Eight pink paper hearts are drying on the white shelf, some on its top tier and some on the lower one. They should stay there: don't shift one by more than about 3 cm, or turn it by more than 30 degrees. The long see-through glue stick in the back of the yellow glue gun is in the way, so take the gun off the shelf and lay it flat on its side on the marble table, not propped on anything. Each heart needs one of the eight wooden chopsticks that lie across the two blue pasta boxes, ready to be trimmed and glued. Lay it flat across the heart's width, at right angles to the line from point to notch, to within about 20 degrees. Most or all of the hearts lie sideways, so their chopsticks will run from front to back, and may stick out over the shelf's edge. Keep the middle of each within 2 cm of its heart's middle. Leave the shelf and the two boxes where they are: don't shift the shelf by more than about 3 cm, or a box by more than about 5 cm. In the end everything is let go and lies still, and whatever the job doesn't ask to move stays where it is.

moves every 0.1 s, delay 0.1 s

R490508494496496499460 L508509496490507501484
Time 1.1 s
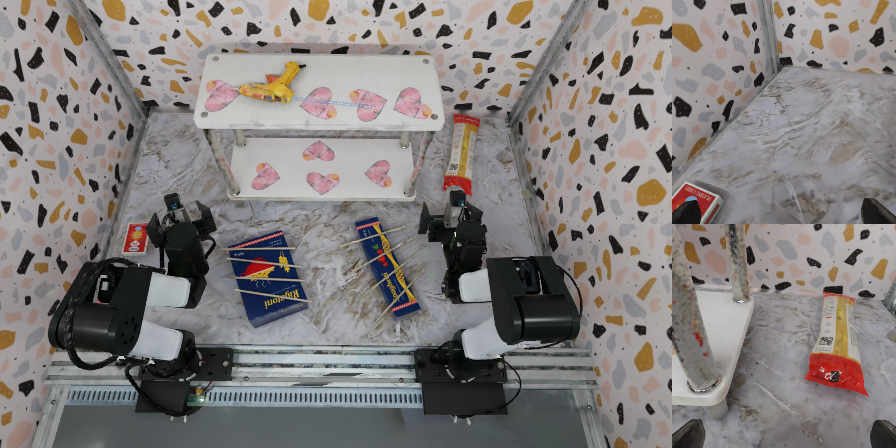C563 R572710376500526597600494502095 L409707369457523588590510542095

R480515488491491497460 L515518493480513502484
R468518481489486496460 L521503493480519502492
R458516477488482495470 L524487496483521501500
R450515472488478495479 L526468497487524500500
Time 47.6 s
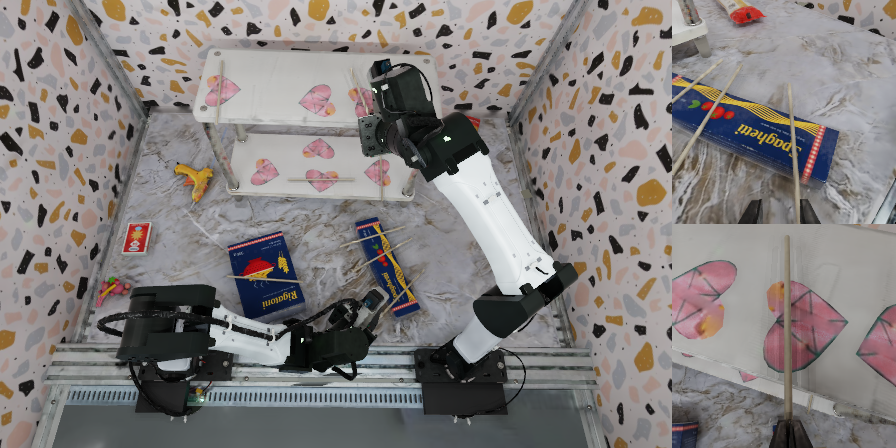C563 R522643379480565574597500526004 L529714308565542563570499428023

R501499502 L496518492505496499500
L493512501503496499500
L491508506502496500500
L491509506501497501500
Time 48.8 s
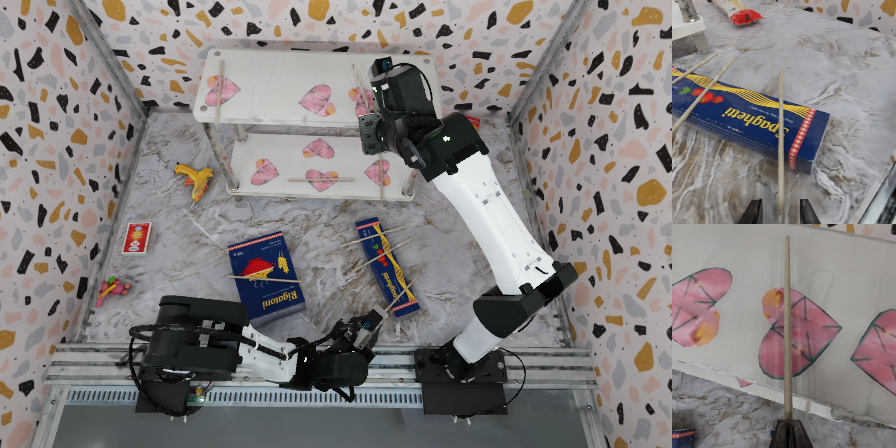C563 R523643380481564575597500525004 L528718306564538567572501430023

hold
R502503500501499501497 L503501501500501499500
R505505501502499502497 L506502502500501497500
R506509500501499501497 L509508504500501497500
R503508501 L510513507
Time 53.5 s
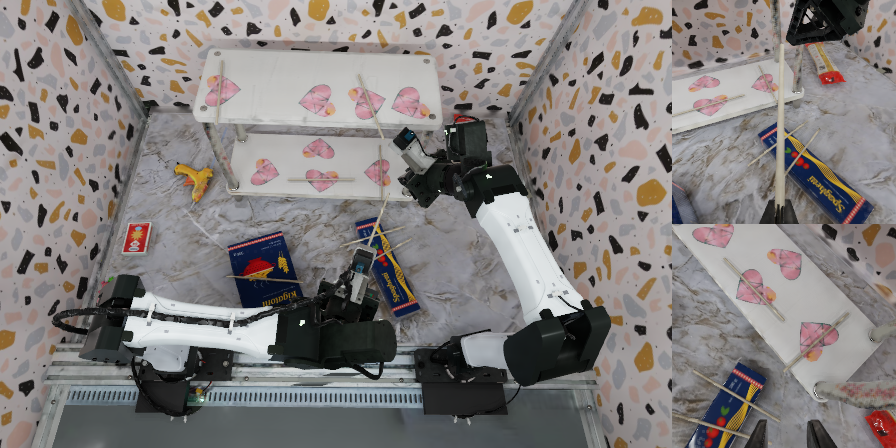C563 R541676369453573551560484578024 L514664321528538588595502469004

R501553493509455490500 L469440549504483505497
R500556492508455490500 L474448553502484506497
R500554491509455492500 L479466561499486509497
R500553489509455493500 L485479566495488511497
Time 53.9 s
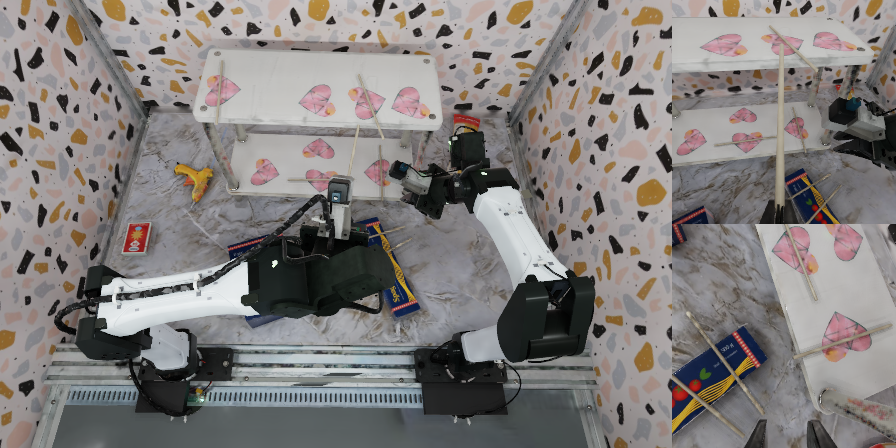C563 R544694369447578533523475594024 L505639340513534593599494488004

R500549489508458495500 L487491570493490510497
R499547488507460496500 L489498571493491508497
R498543488504466498500 L490509563493493508497
R498539488502470500500 L493515557493494507497
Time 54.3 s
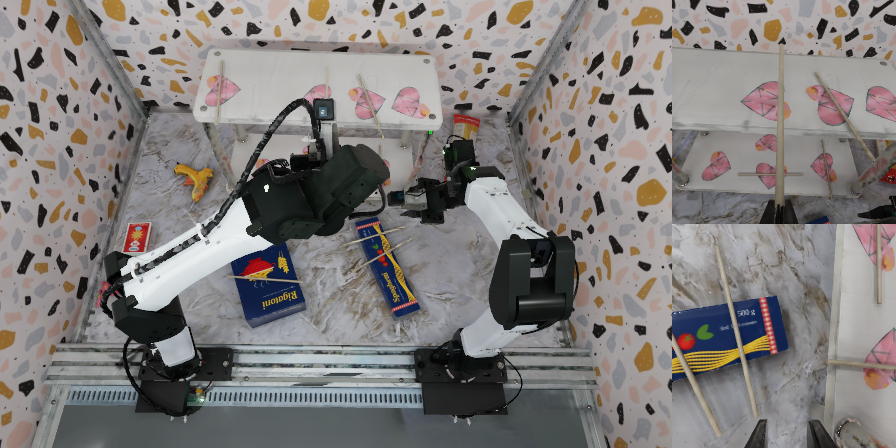C563 R545712368445582516482469593024 L497631367497538593600495505004

R498530491499478502500 L501519545494497505497
R498522495498484504500 L507519538496498502497
R498509497498490505500 L508526524496500504497
R498501495498494505500 L507531515496501505497
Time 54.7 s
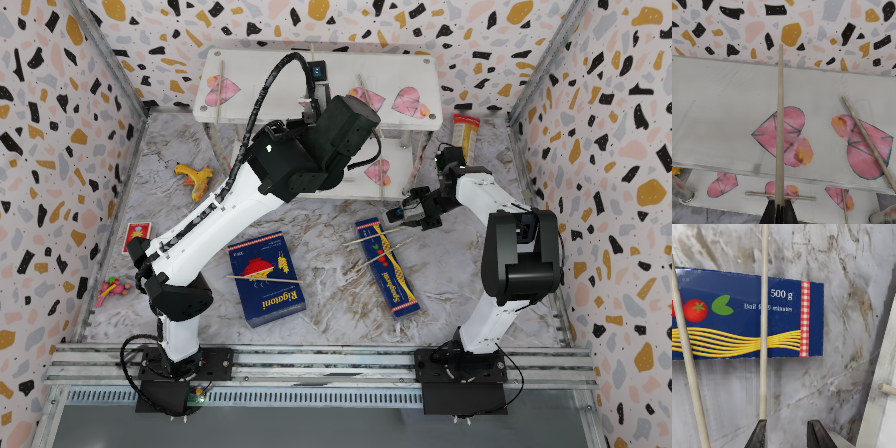C563 R545720369445583509467469589024 L495633377493540591599496510004

R498497492497497505500 L506532509496501505497
R497497490496498505500 L504528506497500504497
R497497490496499506500 L502511503
R497497490496499506500 L501502502
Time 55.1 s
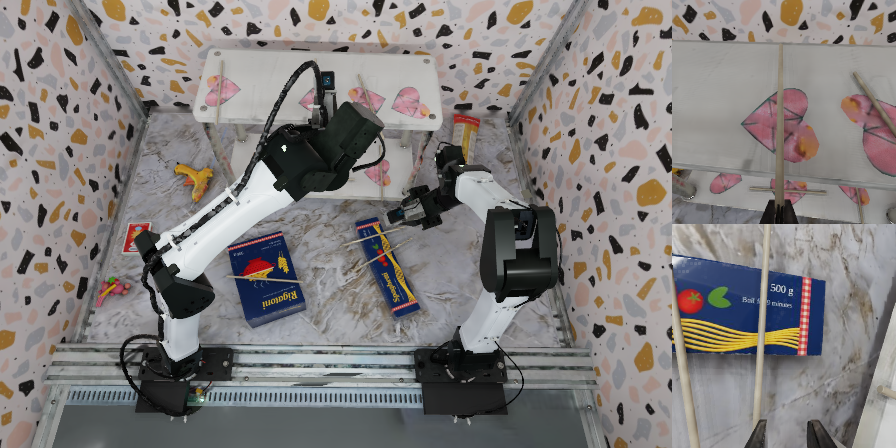C563 R545720369445583508465468588024 L497642380491544589600502509004

R498498491496500505500
R499499492496500503500
R499500494497500502500
R499501496 L500502500
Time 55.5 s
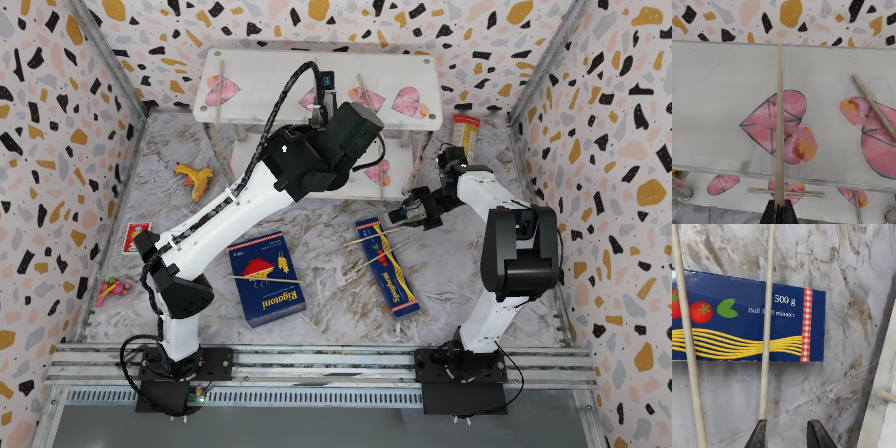C563 R544719367441581506466469589024 L497641380491543590600501509004

R500501498 L500502500
hold
R501502499
R501502499
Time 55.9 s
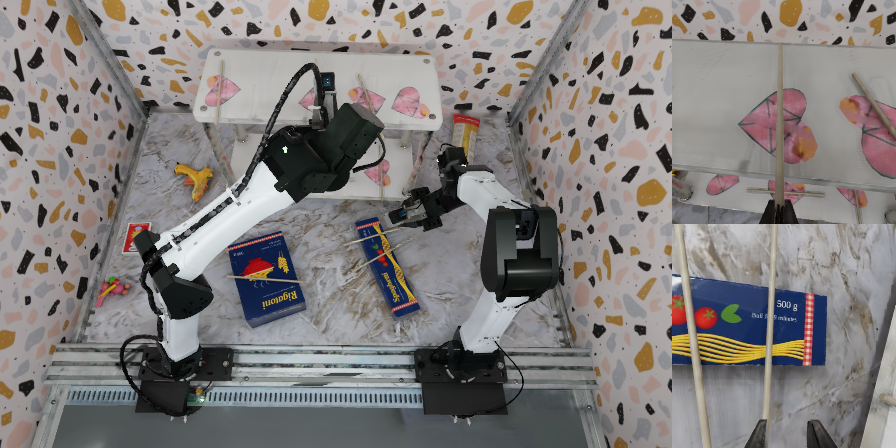C563 R544719367441580505467470589024 L497642380491543590600501509004

hold
hold
hold
hold
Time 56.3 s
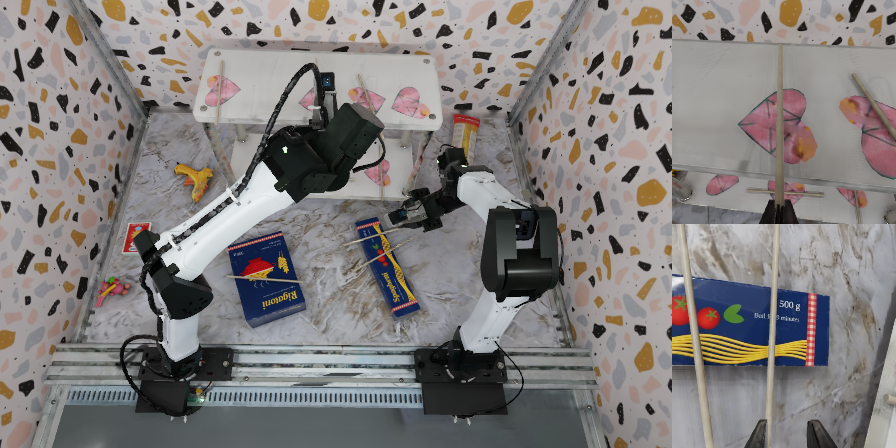C563 R544719367441580505467470589024 L497642380491543590600501509004

hold
R502504505502500499500 L500503501
R504508508504501499500 L501507501501500498497
R504515508504501499500 L501512500501500499497
R504521506503501499500 L500514500500500500497
R502523504501501499500 L501510500
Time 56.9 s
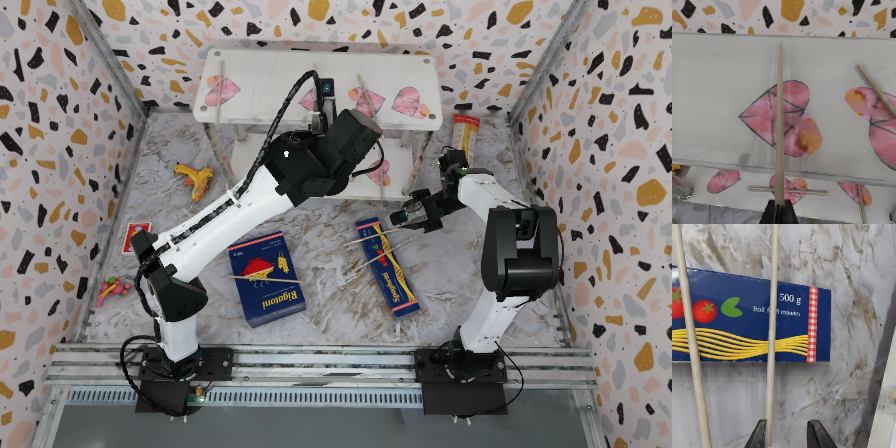C563 R545722367441580507468469589024 L496646379491544589600502509004

R501523502 L501507500
R501518502500500499500 L500503500501500499514
R501514501 L500500500501500499506
R501508503501500499488 L499498498500499500516
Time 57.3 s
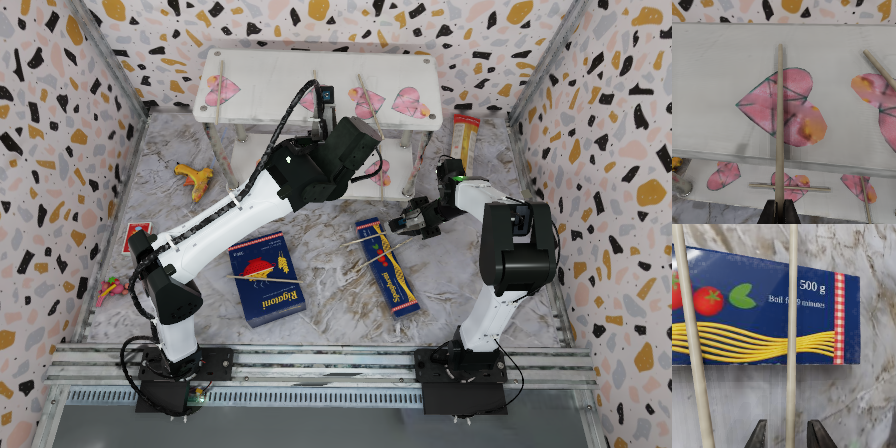C563 R545728366441581505468471590024 L496649379491544589600502509013

R501504503501500499488 L497499496499499502509
R501502503501500499481 L495497490498498503509
R501501503501500499488 L494494485497498503500
R501500501499500499500 L501481482499499500500
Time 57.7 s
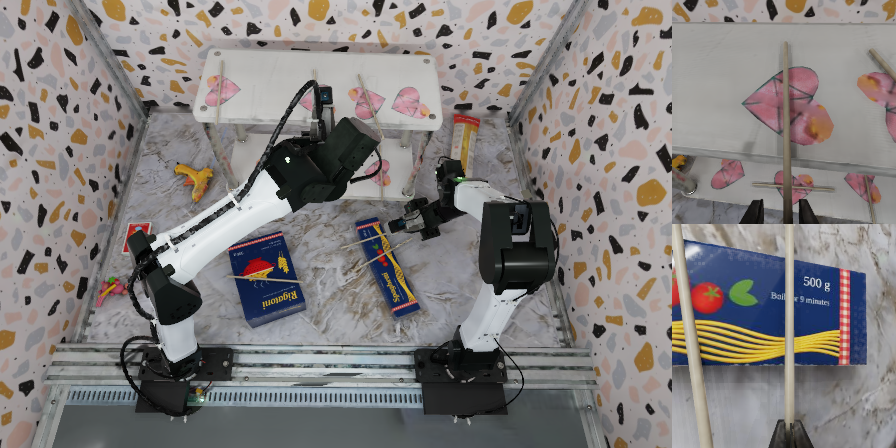C563 R545729366441580505468470590004 L494648378488544589599504511023

R501500499 L509472480502501497500
R501494498498500499500 L510481486
R501489498 L507499493
R501481502500500499497 L504512499497500504500
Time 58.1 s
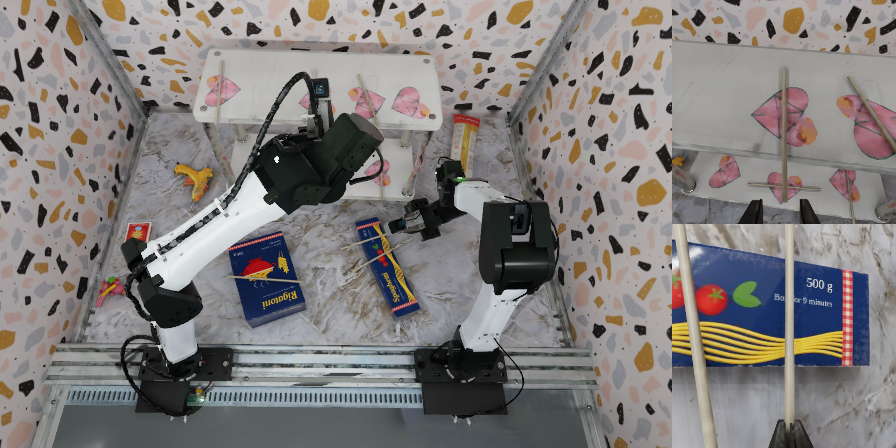C563 R545729364441581503468473591004 L496638373492541591599497510023

R500473509504500499497 L504513501497500504500
R500475511505500499497 L504512501497500504500
R500480509505500499497 L505512501497500504500
R501487505503500499497 L505511502497500503500
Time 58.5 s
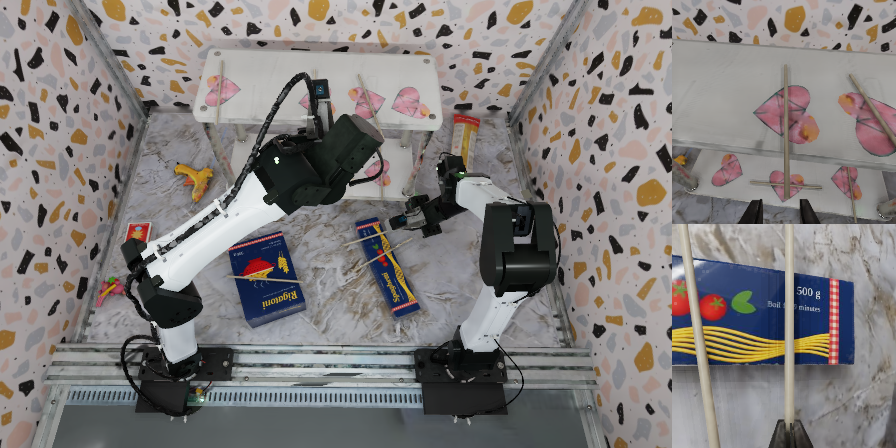C563 R545724366441581504468471590004 L495639373491542590599499510023

R501490504 L505508502
R501490504 L503502500
R501490505503500499497 L501497499
R500491505503500499497 L501496499
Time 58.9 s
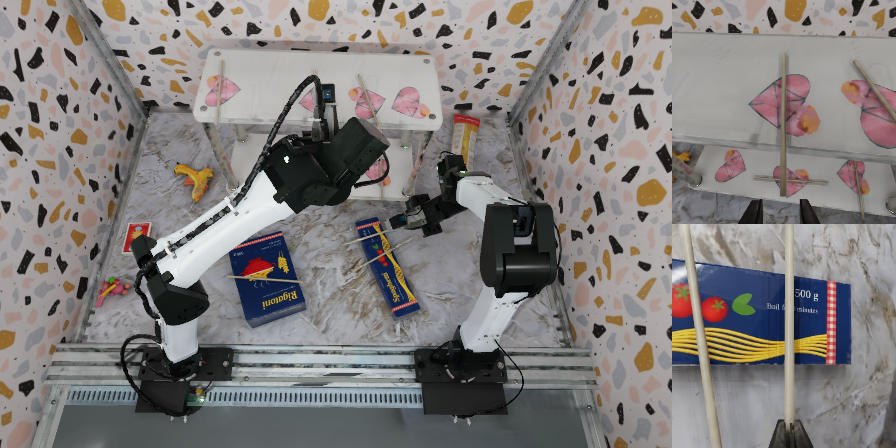C563 R545724366441581504468472590004 L496641373489544589599502511023

R501494504 L501498499
R501498502
hold
hold
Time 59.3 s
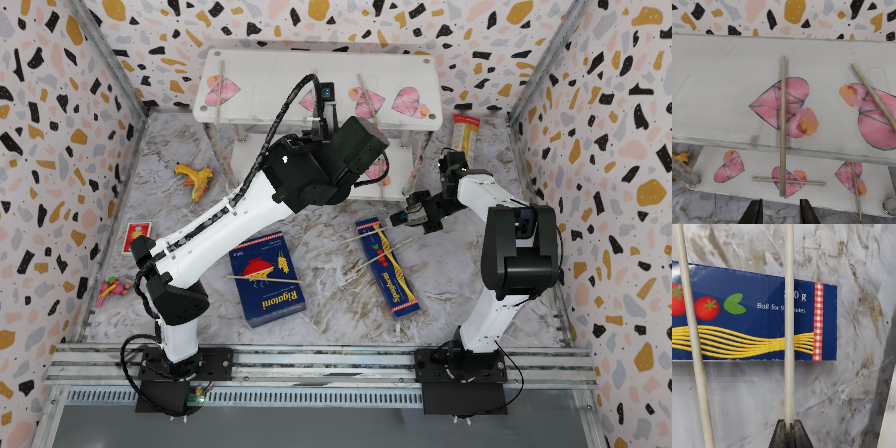C563 R545722367441581506468470590004 L496641373490543590599501511023

hold
hold
hold
R494493510507505503497
R489486521514511505497
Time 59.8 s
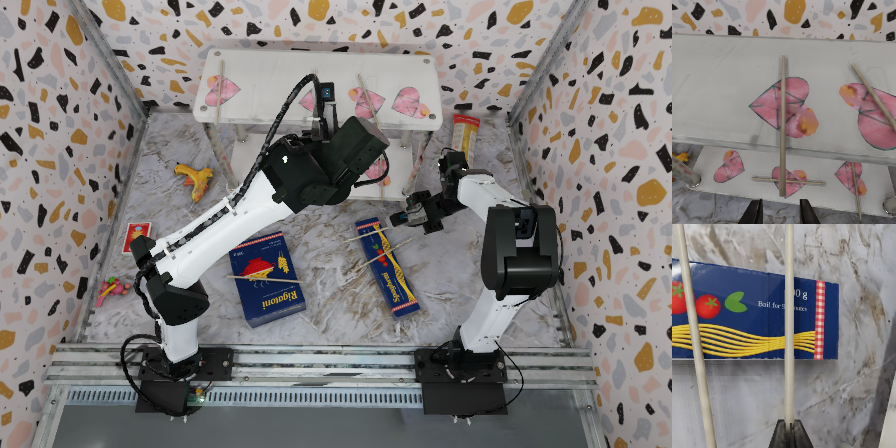C563 R545722367442581507468470590004 L496641373490543590599501511023

R482480521519515506497
R476477519520517507497
R467477521519517507497
R462478525518518507497
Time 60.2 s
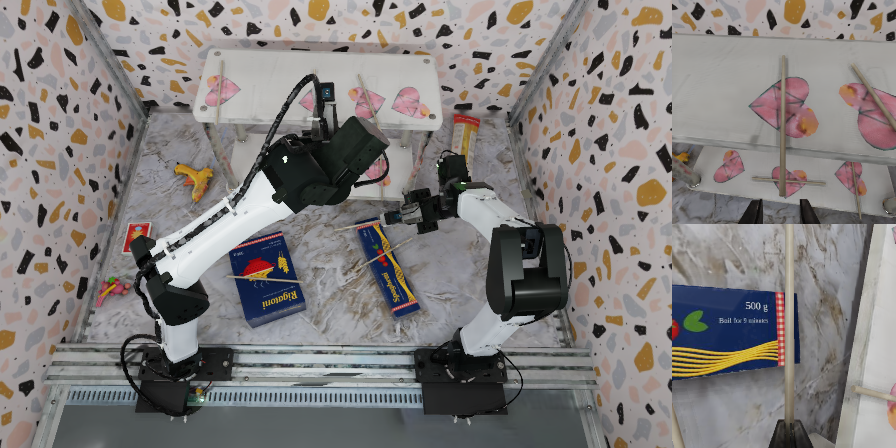C563 R539716370441576528481453586004 L496641373490543590599501511023

R457481533516518507497 L512508495498508499500
R455483537513518507497 L523516490496515498500
R457487545510518507497 L530532482493523499500
R460494551507518506497 L533537477492527499500
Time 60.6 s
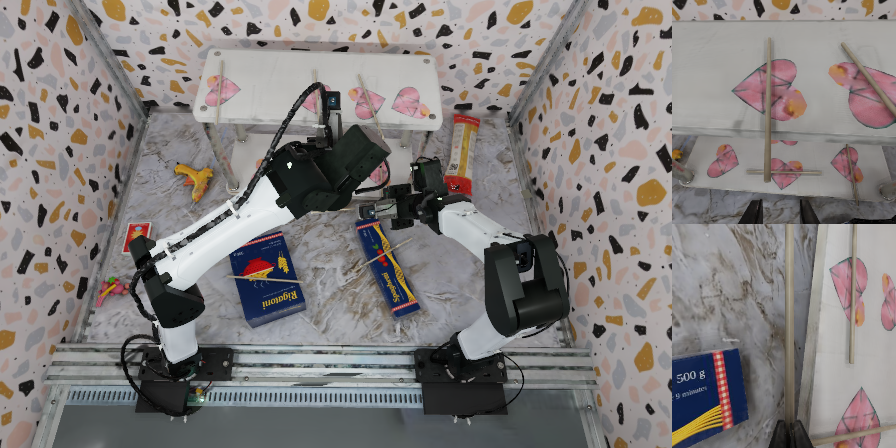C563 R525711376442569543493443582004 L501649370498549587600504500023

R466499562504518505497 L534546472492531499500
R471502566503518504497 L537552469492534499500
R480502569503518504497 L537558467493537499500
R486502569503518503497 L538559467494539498500
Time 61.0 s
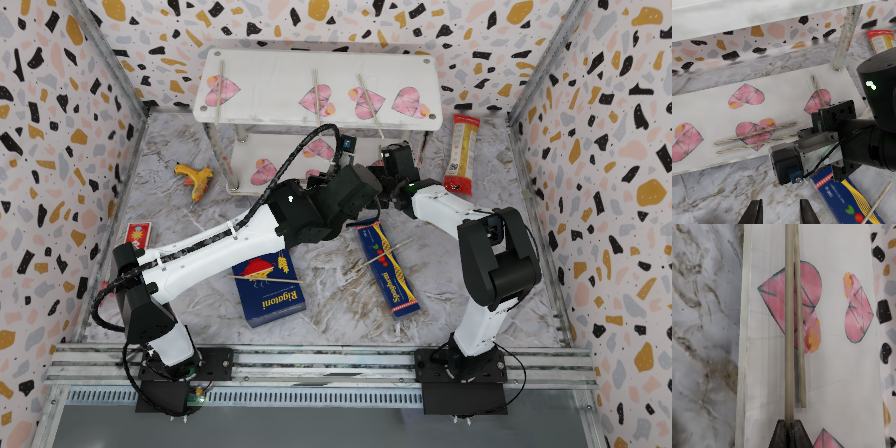C563 R516712395448568553506442581004 L507672359519561576595508470023

R492504560503517502497 L537558468495539496500
R497505552502515501497 L537556468497540495500
R500509538499512498497 L534555468497538495500
R501511529498509497497 L531555468497537495500
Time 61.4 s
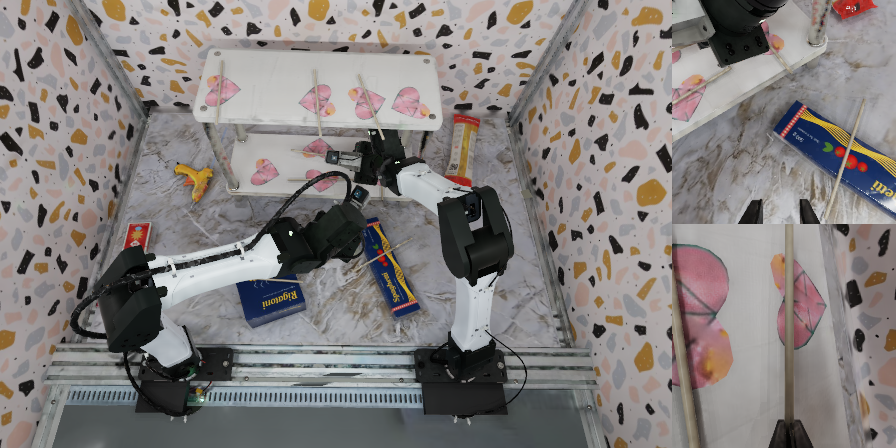C563 R514711412456566561517440578004 L512699348540572557578506437023

R499507524499507497497 L526546474498532494500
R496504522500505498497 L521543480498527495500
R493508517501503499497 L515536487498520497500
R491513511 L510528493499514498500
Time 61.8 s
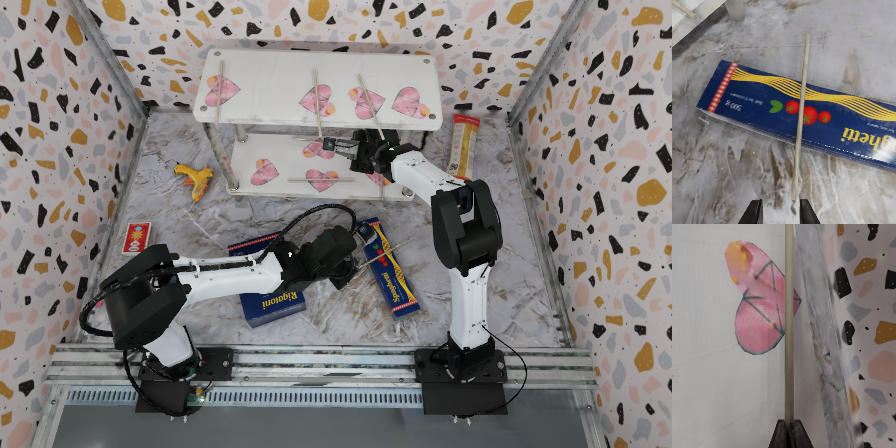C563 R514709418461567563519439577004 L516716338554575539558501418023

R491518505 L508513500500509497500
R490518504 L506504503501505497500
R491514504 L504500504501503497500
R492510505 L503501503501502498500
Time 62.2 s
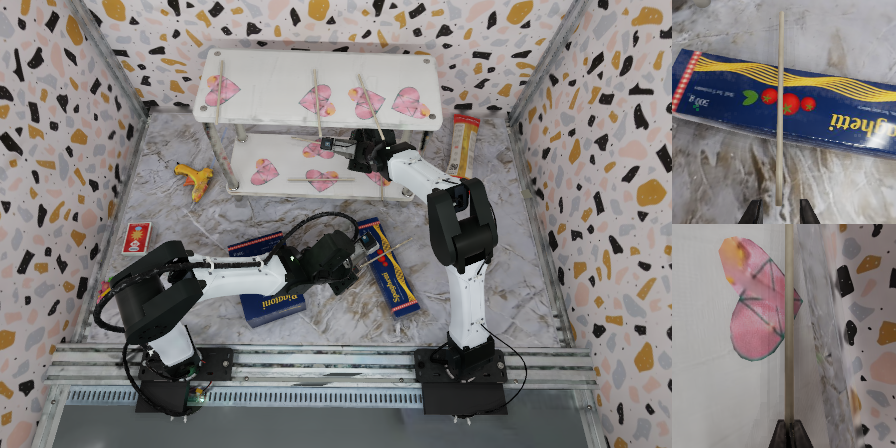C563 R513712418462568562519440578004 L517719337557574535553500415023

R493508506 L502502504
R493508506 L501502504
R493508506 L500503503
R493508506 L499503501
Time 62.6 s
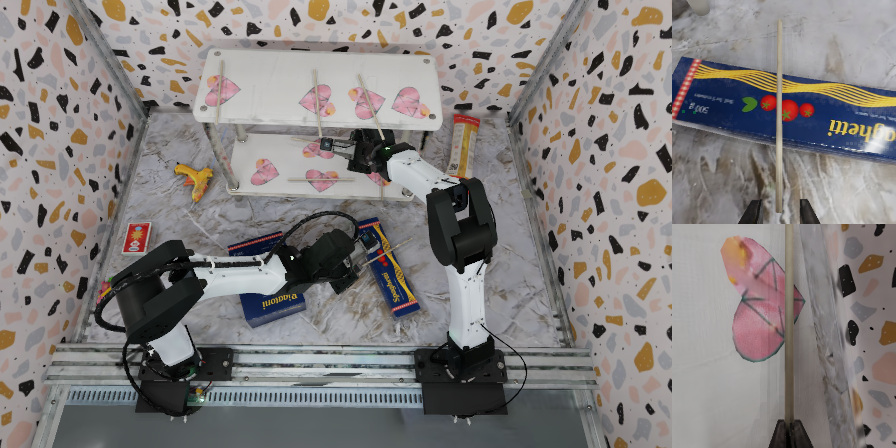C563 R513712418462568562519440578004 L518719338558573535552500415023

R494506505 L500502500
R496500505
R498495505
R499495504
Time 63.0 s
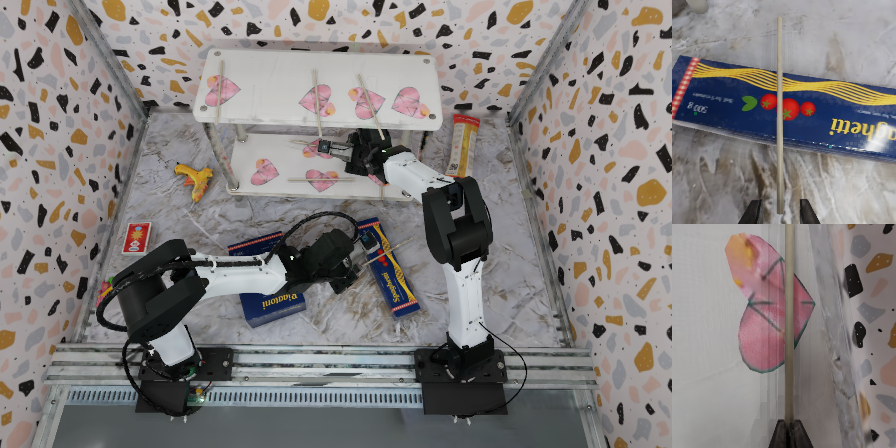C563 R511715419462568563520440577004 L518719338558574535552500414023

R500497502
hold
hold
hold
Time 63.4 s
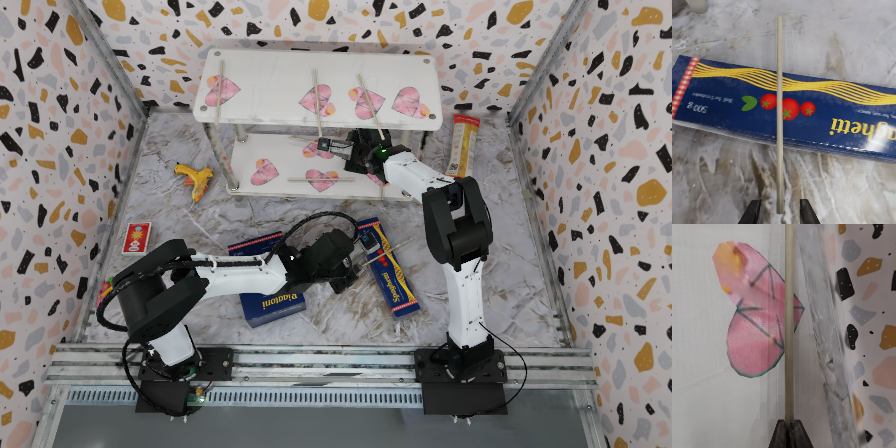C563 R511714420461567564520439576004 L518719338558574535552500414023

R499504500 L503500503501500498500
R498507501 L506501505502500497500
R498510500 L507507506502500497500
R498512499498499500497 L506513505
R499509498498499500514 L503518503
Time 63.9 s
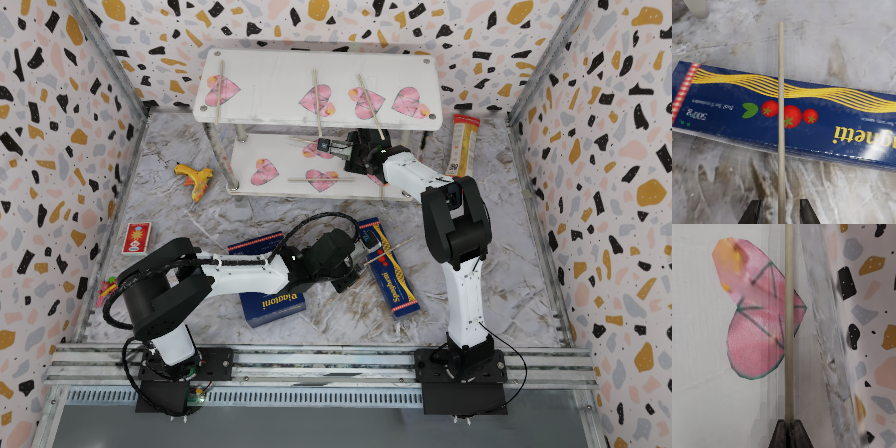C563 R511715420462567564520439576004 L520721340559572536552500415023

R499507497498499499506 L501521501500500500500
R499501497498499500516 L499518499499500501500
R499498496498499500509 L500514499
R499493495499500500509 L500506499500500500489
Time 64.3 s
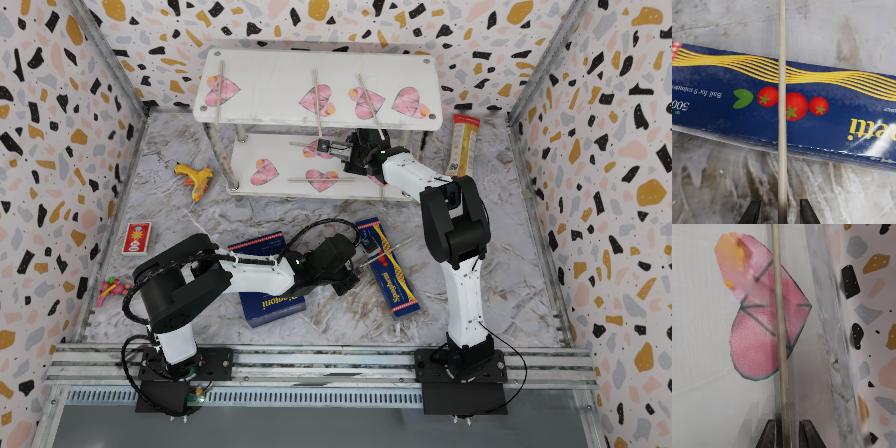C563 R511716420462567564520439577021 L519728340558573535552500415023

R500489493 L500502499500500500489
R499486487 L500500499500500500482
R499482482 L499499499500500500487
R499481484 L498500498499500501500
